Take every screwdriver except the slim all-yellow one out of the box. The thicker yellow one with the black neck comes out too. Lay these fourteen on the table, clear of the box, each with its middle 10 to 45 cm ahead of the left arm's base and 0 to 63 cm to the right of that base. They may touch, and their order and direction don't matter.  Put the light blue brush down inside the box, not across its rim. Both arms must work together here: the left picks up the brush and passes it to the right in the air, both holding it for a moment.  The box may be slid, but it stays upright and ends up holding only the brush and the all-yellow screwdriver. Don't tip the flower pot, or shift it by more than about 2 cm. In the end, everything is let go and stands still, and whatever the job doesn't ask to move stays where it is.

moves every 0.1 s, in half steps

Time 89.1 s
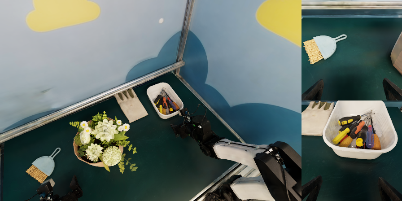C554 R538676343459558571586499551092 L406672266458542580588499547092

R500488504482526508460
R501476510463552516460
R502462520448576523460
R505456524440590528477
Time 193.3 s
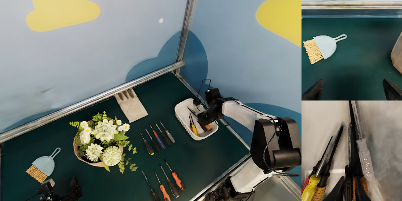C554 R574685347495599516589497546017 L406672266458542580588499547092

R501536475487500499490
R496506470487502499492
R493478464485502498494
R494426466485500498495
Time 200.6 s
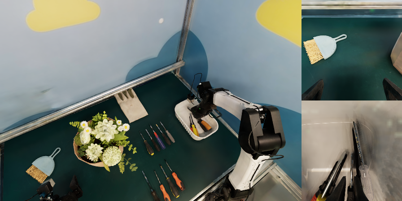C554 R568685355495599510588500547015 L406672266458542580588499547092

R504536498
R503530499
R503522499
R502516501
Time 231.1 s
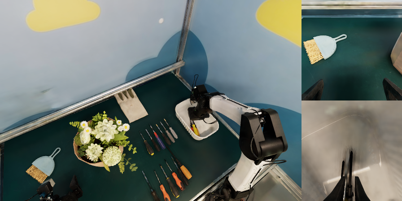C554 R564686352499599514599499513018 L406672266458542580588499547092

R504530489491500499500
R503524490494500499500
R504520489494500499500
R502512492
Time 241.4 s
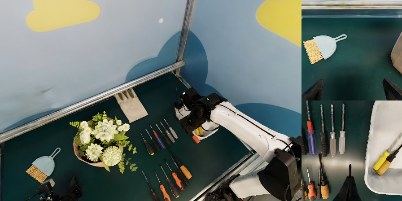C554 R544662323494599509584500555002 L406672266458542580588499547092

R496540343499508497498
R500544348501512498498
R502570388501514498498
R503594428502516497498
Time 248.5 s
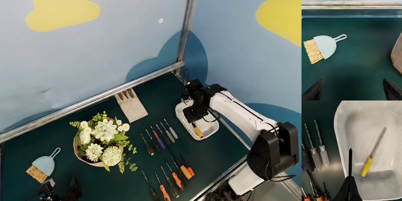C554 R550664338497600509591499541003 L406672266458542580588499547092

R445480459503462502497
R474480481503478502497
R494480494503490502497
R499480497503494502497
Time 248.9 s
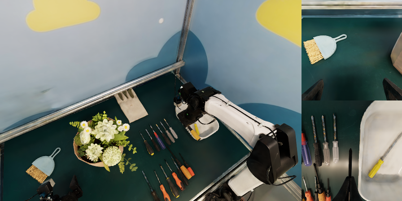C554 R544664334496600508586499551003 L406672266458542580588499547092

R500480496503494502497
R499480497503494502497
R499482497503496502497
R498486499
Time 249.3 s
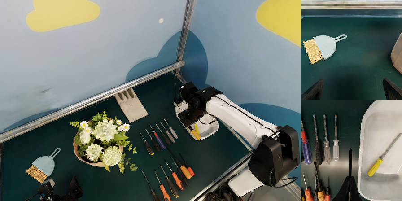C554 R545663334496600509585499553003 L406672266458542580588499547092

R497492501
R496494502
R498496503
R498496503
R498496503
R498496503
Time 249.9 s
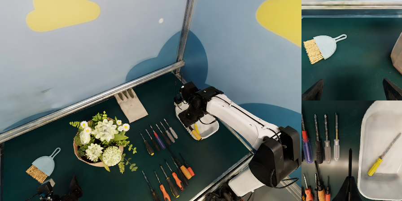C554 R545662334496600509585499553003 L406672266458542580588499547092

R498498503
hold
hold
hold
R501508462502502501497 L478498515489514503460
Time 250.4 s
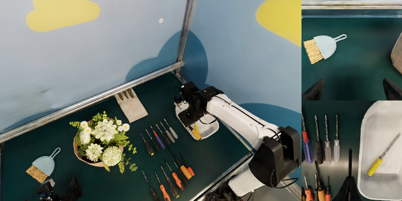C554 R545662334495599509585499553003 L406673266458542580588499547083

R504516421503502502497 L452496530477528503460
R511530370503504502497 L427494550466542506467
R508538343505506503497 L427502559456556505487
R506568370505510503497 L446526557448564502493
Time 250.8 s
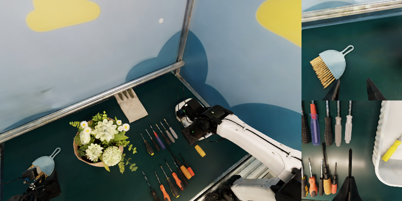C554 R546665312493599511584500555003 L390666276466549581594509534041

R506592402506512501497 L462542550443568499500
R503614458505514499497 L478552538439568497500
R499622490505512499497 L484552528440568496500
R494602515508510502497 L491548520443564495500
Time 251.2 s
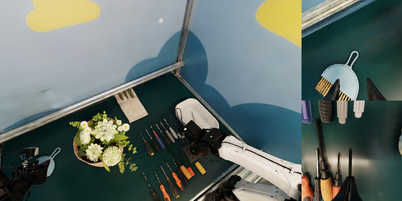C554 R548680301494599510585500552003 L378667288485566574598518503041

R491584520508506502497 L495548513444562493500
R491552520508504502497 L501548505447556492500
R494532515506504501497 L504546500449552492500
R499520509505504499497 L512544491453546489500
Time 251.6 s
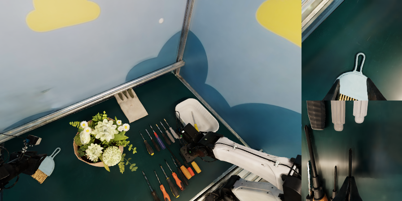C554 R546686303491599513586501551003 L371669296499579561595520475041

R506520501 L515542490458540489500
R511522497500502493514 L519540483462532490500
R513524494497502494510 L522538478465526489500
R511490493497502494507 L531534474470520487500
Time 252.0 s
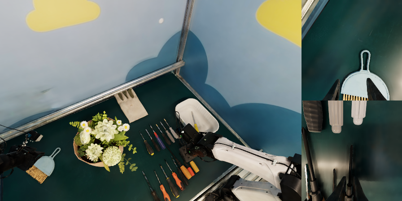C554 R546688303492599514586500551014 L367670298505586551590518461040

R507454495 L537532473476514486500
R503410499501500498533 L540530470480510486500
R498376503502500501533 L535526479485506487500
R501374498501500498518 L529522486490506490500
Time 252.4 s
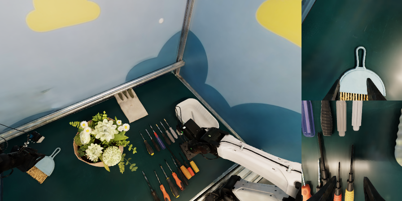C554 R545675305491598516587500550045 L369671296508588546589514457040

R511390488 L525520489492504491500
R519436479493500492500 L520518493493504492500
R520468477492500493500 L515516495495502493500
R517488482494500494500 L509514496496502495500
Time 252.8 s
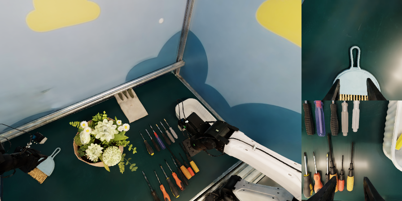C554 R545666304492599515587499550045 L371674295512590543589510455040

R510490490 L504506500
R505488496
R502488497 L500494504
R500486500 L500494504
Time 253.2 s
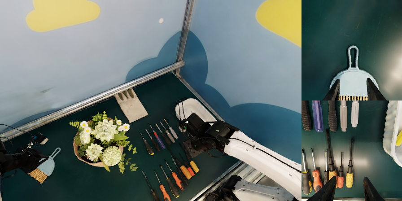C554 R547665303494599513587499550045 L372674295512590542589509455040

R499488502 L498494503
R498492503 L498494503
L498494503
L499496502
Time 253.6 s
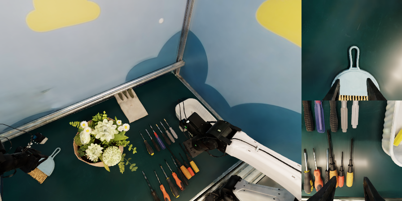C554 R547664303493599514587499550045 L371674295512590543589510455040

hold
hold
hold
L508532514
L517564526
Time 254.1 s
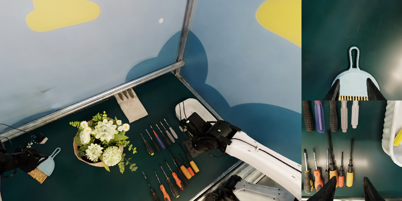C554 R546664303493599514587499550045 L372674295512589543589510455040

L519576527
L512566528
L494542527507496504500
L486540520507494504500
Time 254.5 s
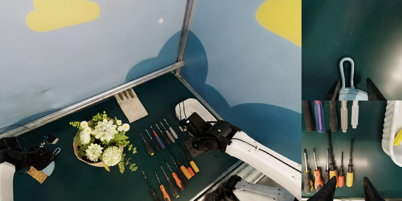C554 R546664303493599514587499550045 L376685299515590542587508452040

L488534509503494502500
L491524504
L492514502
L496512500
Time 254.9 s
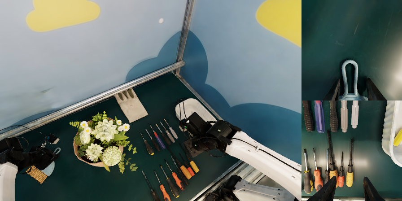C554 R547664303493599514587499550045 L375688300513589543587510452040

L497512498
L498512496
L498510496
L499512495
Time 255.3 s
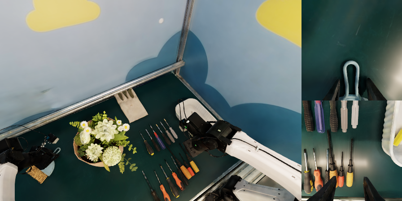C554 R547664303493599514587499550045 L375688301514589544588509454040

L499510495
L499510495
L499510495
L499510495
L499510495
L499510495496500502493
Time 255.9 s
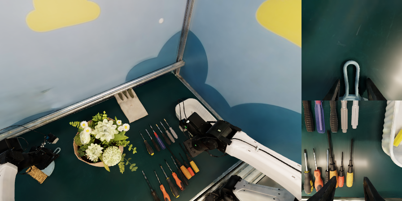C554 R546664303493599514587499550045 L375688301514589544589509454039

L499510495496500502493
L496510495496500502486
L493510496495500504486
L493508496497500505486
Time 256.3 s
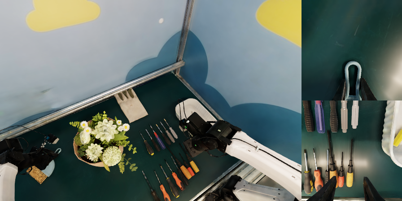C554 R546664303493599514587499550045 L376688300515588544589508454023

L493508496497500505487
L493508496497500505493
L493508496497500505493
L493508496497500505493
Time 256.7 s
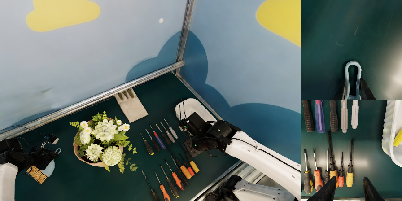C554 R546664303493599514587499550045 L376688300515588544589508454022

L493508496
L493506496
L493506496
L493504496
L492502498
R492490491494498506500 L496470491
R484480484491498511500 L500440484
R471464470482496520500 L509404477500502504490
R466456455473494526500 L514368471503504506490
R460448442468492532500 L532320465517510510490
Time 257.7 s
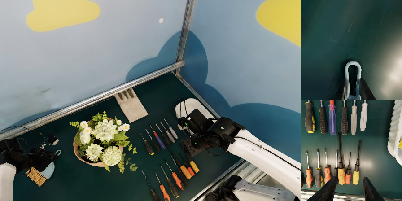C554 R543659302486598511586507551045 L377687298516590541589505454022

R457446434464492535500 L544282463531516514490
R458442429463492536500 L558264460542522515490
R458438429462492538500 L560266468549526515490
R458434429461492540500 L565284468549528512490
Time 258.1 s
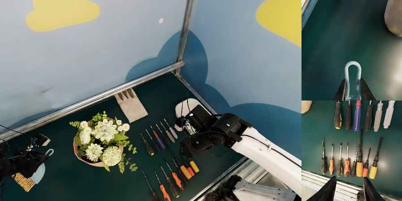C554 R535650294468595494580530552045 L386656291515584552584516449022

R458430429461492540500 L567300465546528508490
R459428430461492540500 L572306459544528507490
R461426431460492541500 L577306450544528507490
R464424431460492541500 L590306444546530508490
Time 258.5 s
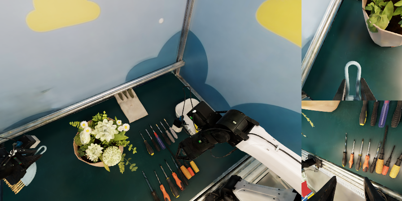C554 R529642288454587481572549549045 L394635287518576563578528444022

R466420432460492541500 L601308441547530506490
R465416433460490541500 L617320438549532507490
R466412434460490541500 L628332438549532507490
R470410436462490542500 L641352440555538509490
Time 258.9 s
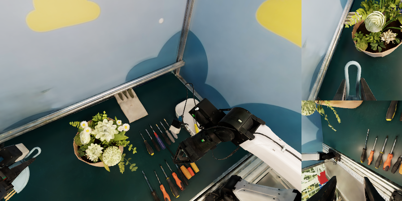C554 R523632281440573467560568542045 L407612280523563574571541443022

R472410437461492540500 L648362444563542511490
R474406437465492537500 L653378452575550513490
R476400438468492535500 L650382457587552518490
R479396437471492534500 L653388459594556522490
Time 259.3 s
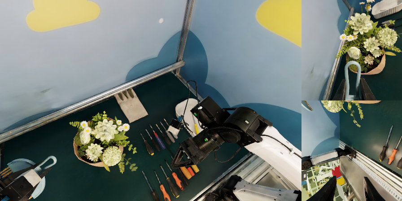C554 R518619274430556456547583531045 L431600271539540583557560444021

R479396440472492532500 L657388459600556523490
R482398443473492531500 L663394458602556524490
R484396447473492531500 L663400453603554522490
R487396451473492531500 L667406451603552522490
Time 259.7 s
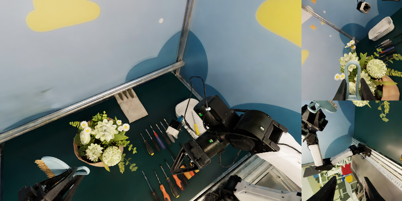C554 R515606268425543450536591523045 L457597267561512579539582457021

R490394450473492531500 L667410446605550522490
R493394452476490530500 L666412441607546518490
R495394453479490529500 L660414440609542515490
R497406461481490526500 L634416444602534511490
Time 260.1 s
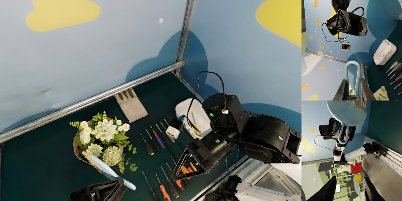C554 R513593263421528446525596514045 L487596260583490555523595482021

R499418465484490523500 L612418449595526507490
R502442476488492516500 L561426466572510503490
R504462481493492512500 L523434476553498500490
R505476484497492510500 L496440484538492499490
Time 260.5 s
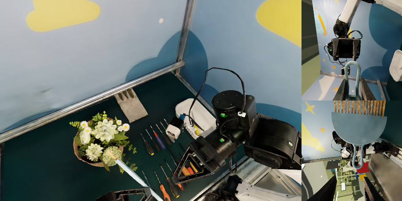C554 R512587261420521444520598508045 L500592256589480541520598504021

R506482485499492509500 L489450487527490497490
R506486485499492509500 L490456490523492497490
R507488483500492507500 L490458490520492498490
R508490486500494507500 L493462489517494498490
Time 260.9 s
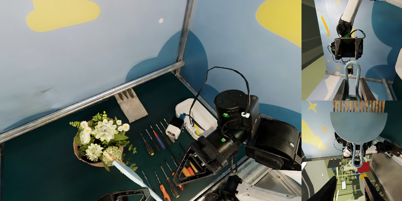C554 R512585260420519442517598509045 L499590256588477541520597511021

R505498491 L494470490513496498490
R502502497 L497476494507498500490
R499506502 L498484499
R496506502 L497490501
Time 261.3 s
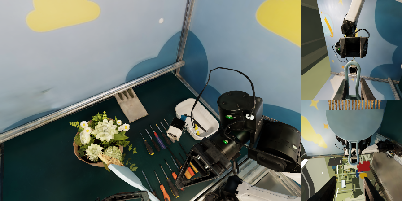C554 R513584259421517441515599509045 L499586254587474541521596516021

R498506503
R498504503 L499504502
R499504502 L499504502
hold
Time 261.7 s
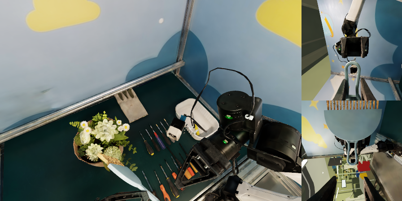C554 R513584259421517441515598509045 L499586255587475541521597516021

hold
hold
hold
hold
R478508490502496501500
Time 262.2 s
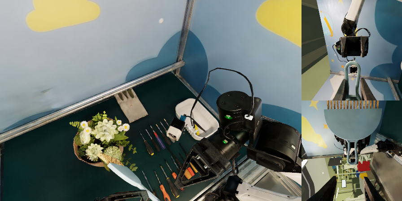C554 R513585259421517441515598509045 L499586255587475542520597515021

R456516479501490503500
R443518471502490504500
R439512478501496505500
R446500482505504507500
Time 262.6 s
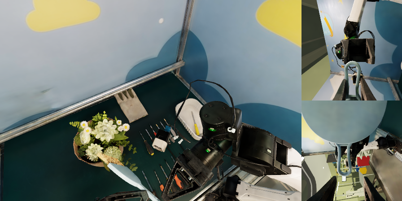C554 R506589252427518434516598509045 L499586255587475542520597515021

R452492484504506509500
R465490493503508506493
R476492502501508505493
R485492510502508504486
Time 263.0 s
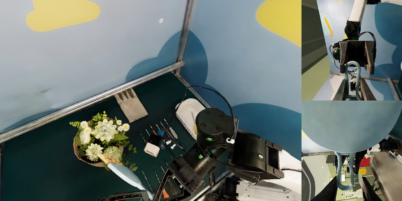C554 R502589250426517435513599510037 L499586255588475541520597515021

R491494508502506504486
R493494505501506503486
R494498503500504500486
R496500502500504500486 L501496498
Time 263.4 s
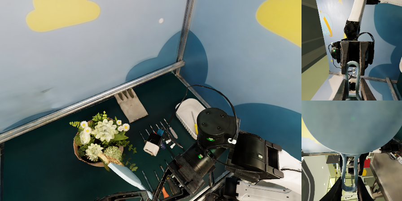C554 R501588250425516435512599510024 L499587255588476542520597514021

R496500502500504500493
R496500502500504500493
R496500502500502500493
R496502502
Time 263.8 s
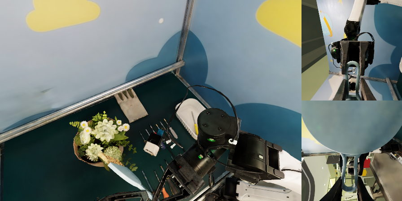C554 R501588250425516436512599510024 L499587255588476542520597514021

R498502503
R498502503
R498500503
hold
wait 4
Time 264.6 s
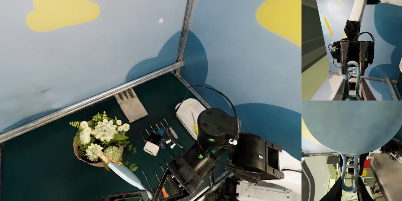C554 R501588250425516436512599510024 L498586255588476542520597514021

L499498502503498499526
L499498502503498499526
L500502500498500499517
R506496494 L503514502490502501500
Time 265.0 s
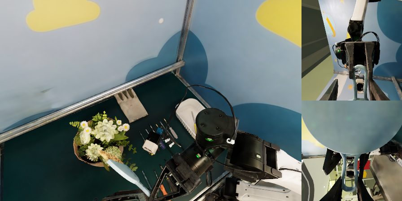C554 R500589251423516438513599510024 L498584255586473542521596520046

R508496493 L503514502490504501500
R507496492 L503514502490504501500
R506496494 L482520492490504501500
R506496494 L460526481490504501500
R530520515506514490490 L441532470491504499500
R555544532510528478490 L433534464493504500500
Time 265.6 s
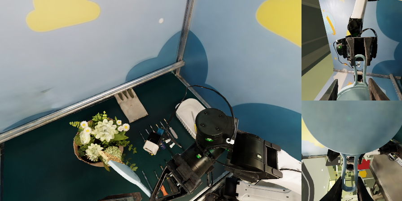C554 R501590252423518439516598510024 L491586253586473544521596519046

R586574554517548463490 L460526470493508500500
R603596569520560454490 L483518477495510501500
R608616576521566443490 L500514484495510501500
R611630580520568438490 L501516494493506500500
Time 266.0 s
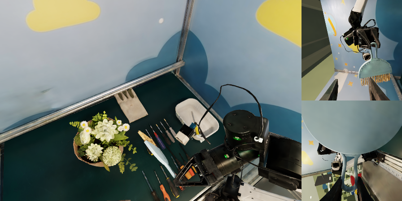C554 R517600263413537467536593511024 L488586249587473541521596520046

R611634587520568433490 L501520498491504499500
R614632591520570433490 L499520502491502499500
R613624596522568434490 L499518502491502499500
R612620597522568434490 L499510502
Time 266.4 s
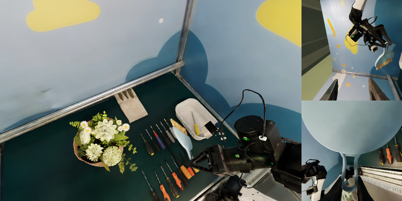C554 R533617277423564503564577501024 L488588249587474541521596517046

R604606599523540440490 L496504502
R597594600525512445490 L496502502
R594592610525482445490 L496502502
R587594606524456442490
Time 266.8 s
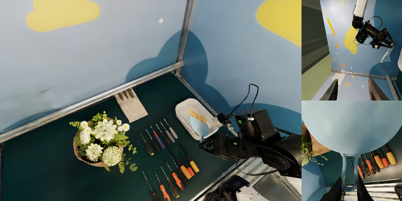C554 R547630293442579521580560494024 L488589249587474541521596515046

R580588606524442442490
R577582611526436443490
R573574621528436444490
R575564634532438445490
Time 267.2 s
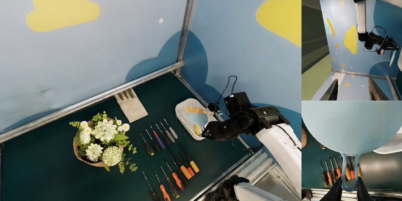C554 R559646310462592512592536517024 L488589249587474541521596515046

R575560642535438444490
R576558648536442445490
R562568617530456455490
R545576586523468467490
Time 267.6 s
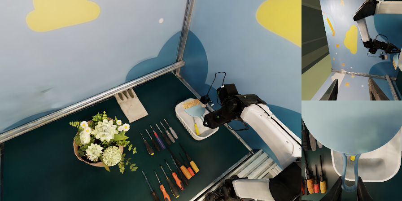C554 R570660332483597516588508547024 L488589249587474541521596515046

R528552548515480481490
R518530524509490489490
R512508516506496494490
R507502508
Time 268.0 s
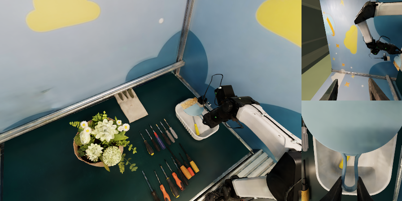C554 R572665336487597520585501553024 L488589249587474541521596515046

R507504500
R506504497
R505504496
R503504495
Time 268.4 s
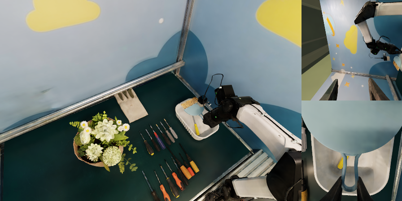C554 R572664337488597521585499553024 L488589249587474541521596515046

R503504495
R503504495
R500504496
R500504496
R500502496
